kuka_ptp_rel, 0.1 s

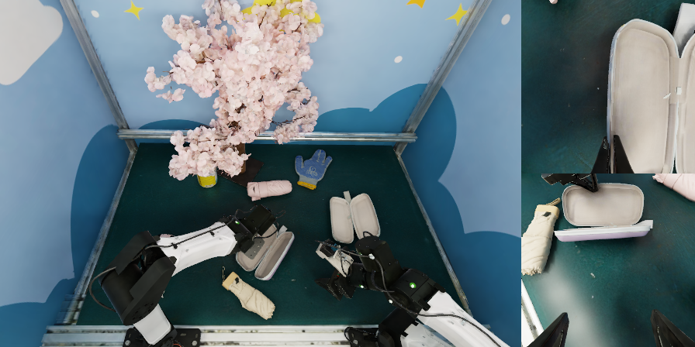R joints 39 39 27 -35 -15 -16, 161 -139 119, 39 58 -72, 83 -56 0, 78. L joints -46 94 58 -33 -18 -6, 277 84 60, 43 -3 -90, -54 -81 -23, 3. Camera -122 67 891, 63 -3 -78, -1 -100 3

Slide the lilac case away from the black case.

R: GRIP(79.5)
L: GRIP(0.0)
